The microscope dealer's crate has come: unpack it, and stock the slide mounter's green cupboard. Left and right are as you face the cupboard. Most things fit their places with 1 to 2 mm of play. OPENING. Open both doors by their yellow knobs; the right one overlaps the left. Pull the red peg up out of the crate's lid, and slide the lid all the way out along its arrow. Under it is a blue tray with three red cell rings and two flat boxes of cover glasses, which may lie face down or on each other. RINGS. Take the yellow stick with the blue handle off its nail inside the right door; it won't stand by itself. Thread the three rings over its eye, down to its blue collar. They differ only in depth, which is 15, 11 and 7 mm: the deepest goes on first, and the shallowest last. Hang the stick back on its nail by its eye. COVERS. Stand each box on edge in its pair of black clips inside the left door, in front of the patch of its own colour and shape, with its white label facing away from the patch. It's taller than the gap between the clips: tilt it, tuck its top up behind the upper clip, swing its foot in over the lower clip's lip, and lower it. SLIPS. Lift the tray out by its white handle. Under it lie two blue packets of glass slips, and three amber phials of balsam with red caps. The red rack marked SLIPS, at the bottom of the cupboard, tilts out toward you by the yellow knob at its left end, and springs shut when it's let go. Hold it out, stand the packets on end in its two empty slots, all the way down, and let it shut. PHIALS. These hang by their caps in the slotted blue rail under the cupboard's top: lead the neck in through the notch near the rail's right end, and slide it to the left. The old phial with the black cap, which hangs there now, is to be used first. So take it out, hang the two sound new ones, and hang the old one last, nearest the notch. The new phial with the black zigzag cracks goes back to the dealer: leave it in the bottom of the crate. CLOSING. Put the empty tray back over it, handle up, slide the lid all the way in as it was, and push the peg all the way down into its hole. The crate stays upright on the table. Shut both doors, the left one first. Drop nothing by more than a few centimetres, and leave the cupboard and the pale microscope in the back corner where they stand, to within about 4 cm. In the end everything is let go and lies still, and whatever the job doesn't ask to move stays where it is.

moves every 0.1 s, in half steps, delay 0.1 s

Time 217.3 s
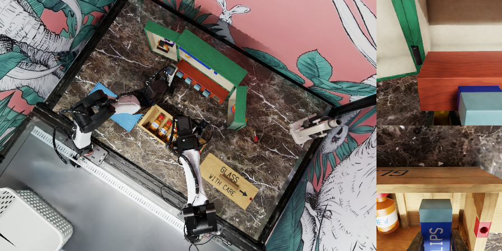C583 R499783266503600504579500439025 L485797346555544571580497440014

R606466428494486497490 L500518506
R622498427492480497490 L500518506
R617516428492472497490 L499518504
R610516441496468499490 L499518504
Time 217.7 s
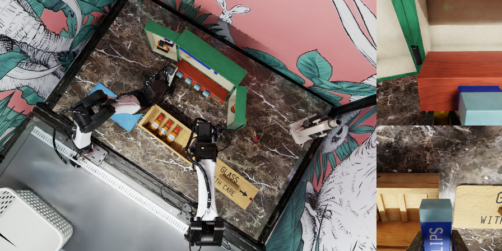C583 R518779257503600501581499441025 L485797346555544571580497440014

R609512451501466499490 L500518506
R610512455504464499490 L500518506
R609512456506464497490 L499518504
R608512458506462497490 L499518504
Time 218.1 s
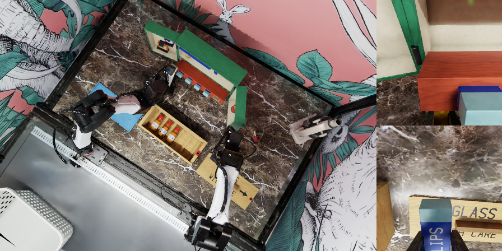C583 R536783250503600500585498448025 L485797346555544571580497440014

R606518473504462499490 L499518504
R606528490503462500490 L499518504
R582542537500466500490 L499518504
R564542581504470499490 L500518506
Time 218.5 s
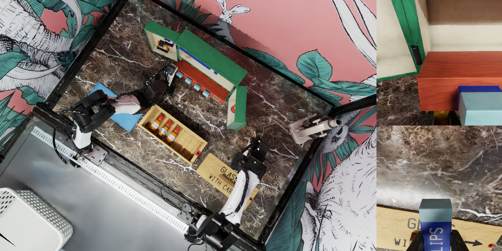C583 R555788245502600499591498458025 L485797346555544571580497440014

R538536615508478497490 L500518506
R522532624508486497490 L499518504
R507530606507492499490 L500518506
R501532586504496499490 L500518506
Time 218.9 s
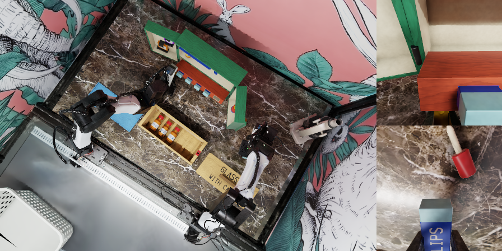C583 R564797262503600501595498469025 L485797346555544571580497440014

R496532547 L499518504
R494530523 L499518504
R493514507 L499518504
R493504501 L499518504
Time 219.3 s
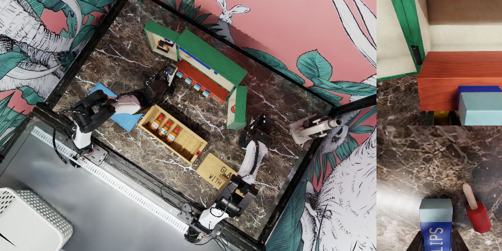C583 R564803270503600502596498471025 L485797346555544571580497440014

R490504499501504501515 L500518506
R487504493499504501515 L500518506
R487502493497504503511 L500518506
R487500493 L499518504
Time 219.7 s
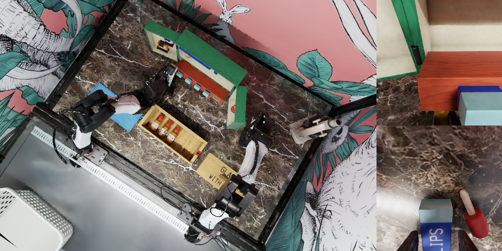C583 R565804271504600503595497470039 L485797346555544571580497440014

R489498494 L500518506
R489498494 L499518504
R493470490511500497500 L499518504
R496440490527500493500 L499518504
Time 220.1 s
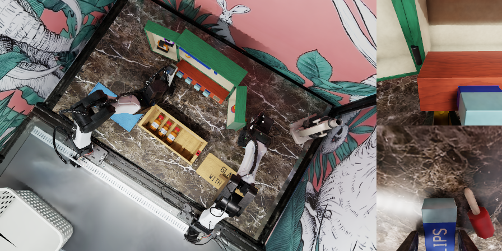C583 R564804270503600502595498469039 L485797346555544571580497440014

R501428496545500486500 L500518506
R511428511562500480500 L499518504
R521444518569500476500 L499518504
R523456525572498473500 L500518506
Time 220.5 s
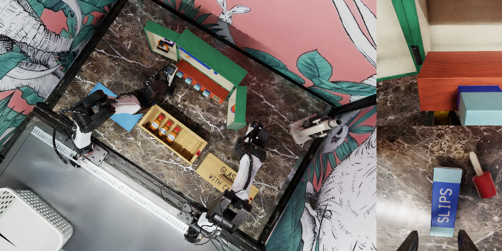C583 R559798263507598521594501467039 L485797346555544571580497440014

R525456534575496470500 L499518504
R528448540579496469500 L499518504
R532444544582496466500 L499518504
R534444545583496465500 L500518506
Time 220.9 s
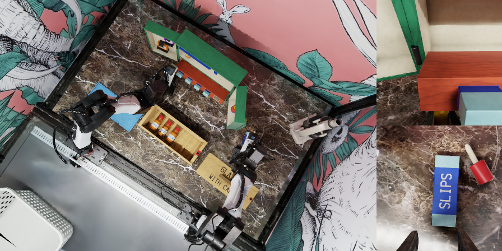C583 R558799260513589543594503466039 L485797346555544571580497440014

R534444545575496468500 L499518504
R534440545568496469500 L499518504
R534432545562498469500 L499518504
R531434540558498470500 L500518506
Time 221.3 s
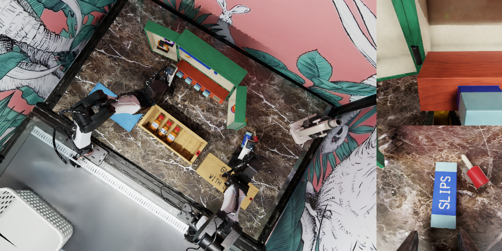C583 R558800260520571567594504467039 L485797346555544571580497440014

R527444533554500475500 L499518504
R525452525551500475500 L499518504
R523454523545500477500 L500518506
R524448521541500479500 L499518504
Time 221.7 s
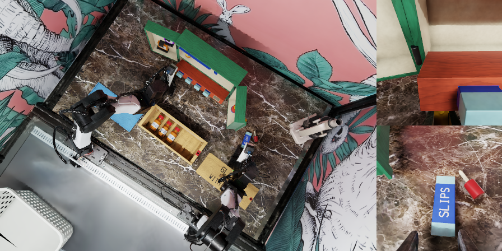C583 R558801260524558578595504468039 L485797346555544571580497440014

R525442523538500479500 L499518504
R523446520535500479500 L499518504
R518462516530500482500 L499518504
R517472514525500483500 L499518504
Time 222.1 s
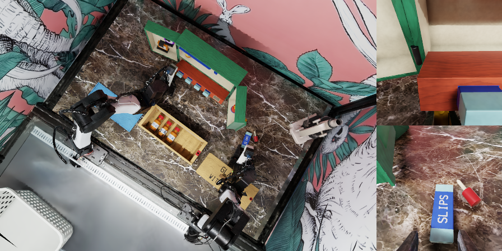C583 R558800261526549583595504468039 L485797346555544571580497440014

R518476513523500486500 L500518506
R520476511521502484500 L500518506
R518478510520502486500 L499518504
R517482509517502486500 L499518504
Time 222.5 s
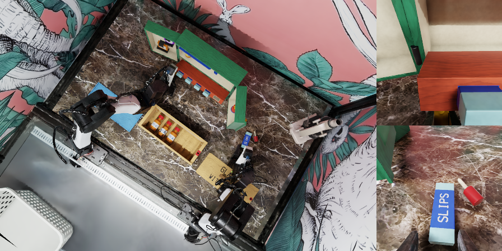C583 R559802261526545585595504469039 L485797346555544571580497440014

R517482509516502487500 L499518504
R517482509514500489500 L500518506
R517478509514500489500 L500518506
R516478507511502489500 L499518504
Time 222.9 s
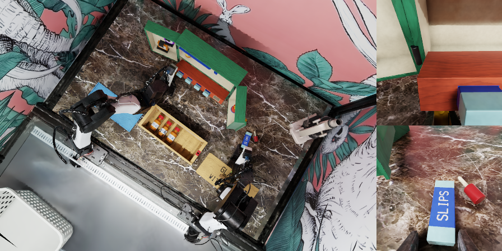C583 R559804262527542587595504469039 L485797346555544571580497440014

R514478506510502490500 L499518504
R514478506508502492500 L499518504
R514478506508502492500 L499518504
R514478506508502492500 L499518504
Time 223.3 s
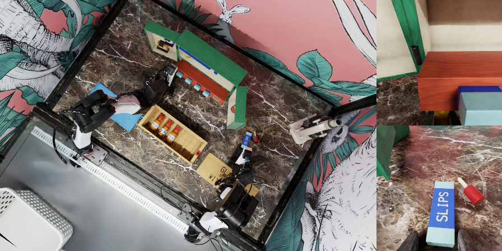C583 R559804262527541587595503469039 L485797346555544571580497440014

R513480504507502493500 L500518506
R510486504506502494500 L499518504
R507492504 L499518504
R506494503 L499518504
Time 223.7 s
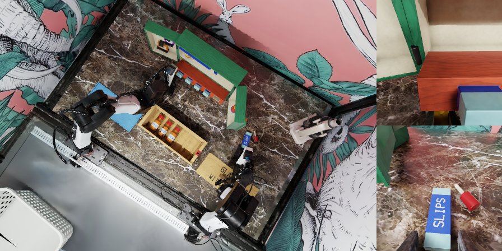C583 R560802262528538588595502469039 L485797346555544571580497440014

R504498501 L499518504
L499518504
L499518504
L499518504
L500518506
L499520504
R500504503500506500500 L499518504
R499508507500510500500 L499518504
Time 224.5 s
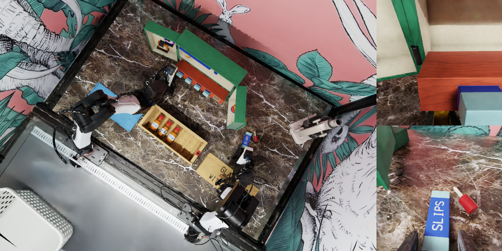C583 R561801262529537588595501468039 L485797346555544571580497440014

R499512510500514500500 L500518506
R497512511500514500500 L499518504
R500504508501512499500 L499518504
R504498504501508499500 L499518504
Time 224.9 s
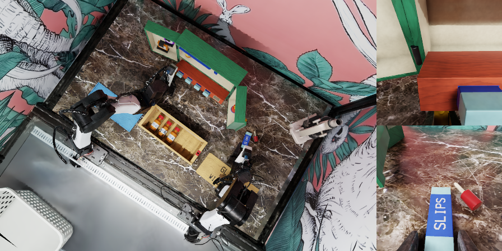C583 R560804264533538586593502464039 L485797346555544571580497440014

R503494503 L499518504
R500496503 L499518504
R499496501501502499492 L500518506
R497496503501500499492 L500518506
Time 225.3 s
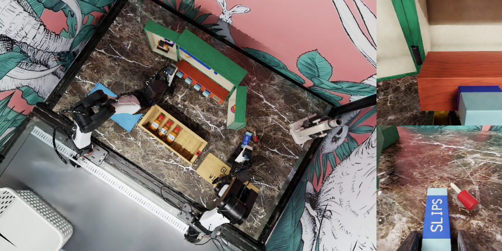C583 R561804264536538585592501461037 L485797346555544571580497440014

R497496503501500499484 L499518504
R496498501500500500484 L500518506
R497500500500500500484 L499518504
R497500500500500500484 L499518504
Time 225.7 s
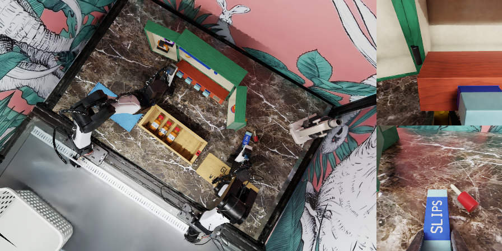C583 R560803264536538585592501460025 L485797346555544571580497440014

R499500499500500500492 L499518504
R499500499500500500492 L499518504
R499500499500500500492 L499518504
L500518506
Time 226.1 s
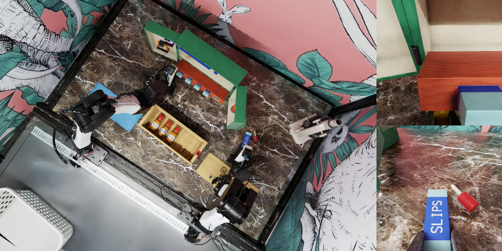C583 R560803264537538585592501460025 L485797346555544571580497440014

R489464486499492501490 L499518504
R479426473499484501490 L499518504
R458418463497488503490 L499518504
R439440462493494504490 L500518506
R422496456482498513490 L499518504
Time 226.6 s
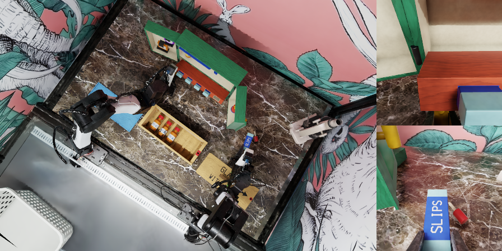C583 R557786260535530589593499463025 L485797346555544571580497440014

R419516453475504517490 L499518504
R432508449476512516490 L499520504
R441500449479516513490 L499518504
R442506448476520516490 L499518504
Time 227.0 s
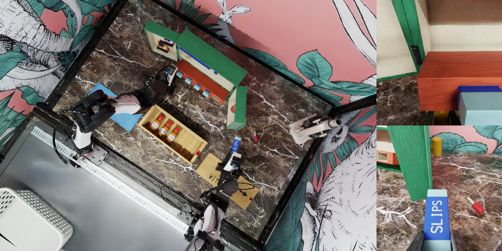C583 R544781256532534589594501466025 L485797346555544571580497440014

R442518448470522518490 L500518506
R445524448466524517490 L499518504
R456518476466528514490 L499518504
R466506506470532510490 L499520504
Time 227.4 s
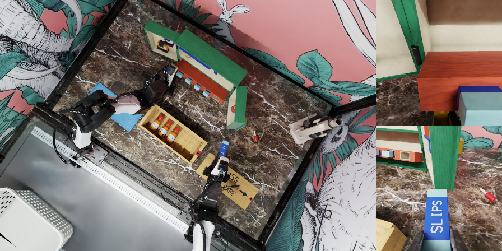C583 R528777252532541586593504464025 L485797346555544571580497440014

R476502521476534507490 L500518506
R493496538483532503490 L500518506
R504488552492532503490 L500518506
R504480566499526501490 L499518504
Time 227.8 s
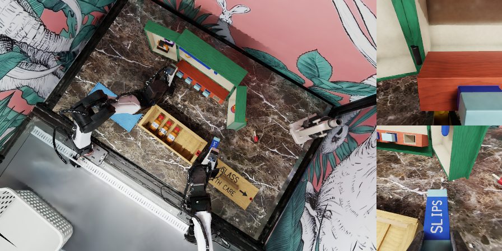C583 R522780259538554575589501454025 L485797346555544571580497440014

R498476575500522500490 L499518504
R493476581501518501490 L499518504
R493472583501516501490 L500518506
R491476582501516501490 L499518504
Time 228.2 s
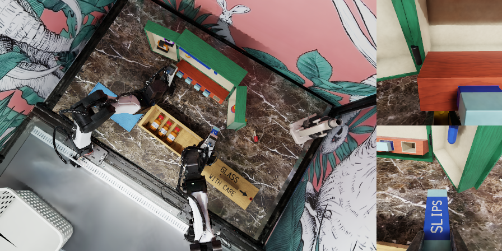C583 R520779271542556571586501449025 L485797346555544571580497440014

R491482579499516501490 L499518504
R491488574494514500490 L499518504
R491492571492514500490 L499518504
R493492564492514500490 L499518504
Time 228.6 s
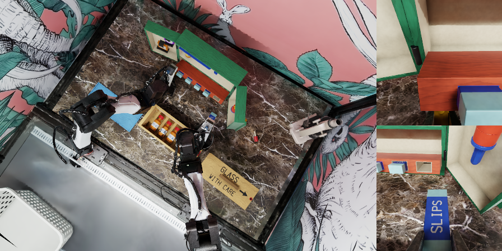C583 R517777285544557569583503444025 L485797346555544571580497440014

R494494554492512500490 L499518504
R499498541492510497490 L499518504
R504500521492508497490 L499520504
R511506514493508496490 L499518504
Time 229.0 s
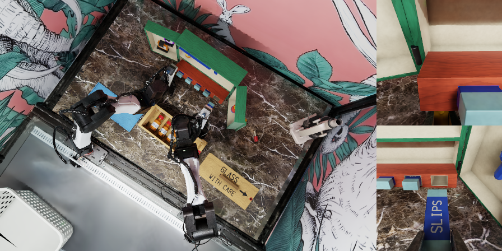C583 R514776296546559567581504441025 L485797346555544571580497440014

R518508513493506496490 L499518504
R521508516496506496490 L500518506
R521504516496506496490 L499518504
R523502517496506496490 L499518504
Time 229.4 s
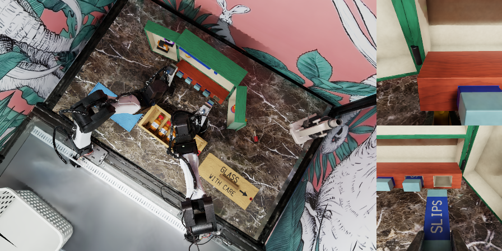C583 R514778298546560565580502440025 L485797346555544571580497440014

R518496516 L499518504
R518498513 L499518504
R520500511 L499518504
R521502513 L499518504
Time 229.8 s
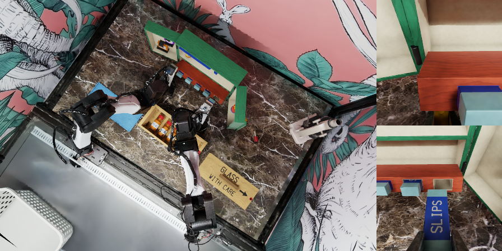C583 R515779300547560564580502440025 L485797346555544571580497440014

R520500511 L499518504
R514496509 L499518504
R511492508 L499518504
R510492507 L500518506
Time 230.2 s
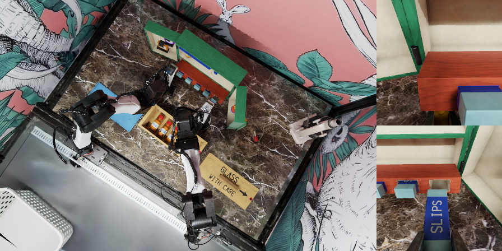C583 R516780300548561563579501439025 L485797346555544571580497440014

R510492507 L499518504
R510492507 L499518504
R510494507 L499518504
R506498503 L499518504
L500518506
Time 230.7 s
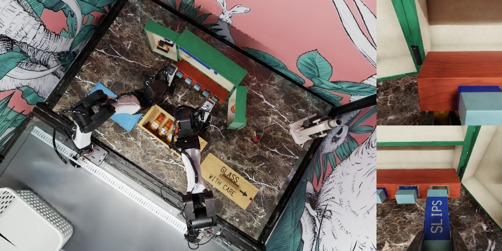C583 R517779302548560564579501439025 L485797346555544571580497440014

R500504497 L499518504
R500502497 L500518506
L499518504
L499518504
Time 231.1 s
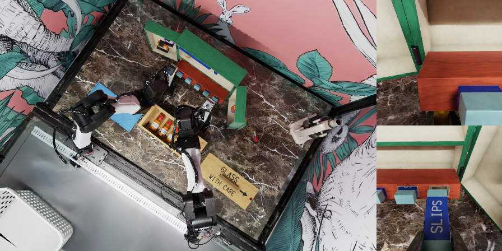C583 R518779302549560563579500439025 L485797346555544571580497440014

L499518504
L499518504
R504502501 L499518504
R507504504503500500490 L499518504
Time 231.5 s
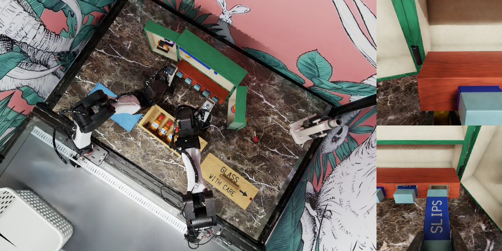C583 R518779301549561563579500439025 L485797346555544571580497440014

R508504506 L499518504
R510504507 L499518504
R507504507 L500518506
R503506508 L500518506
